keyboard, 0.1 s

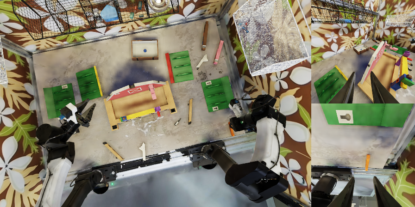R 403 780 -46, 2 98 -22, 97 3 25, 40. L -282 659 53, 58 17 80, 82 -7 -58, 34. Camera 867, 0 100 8, 100 0 0

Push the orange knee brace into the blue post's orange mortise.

R> f4 w2
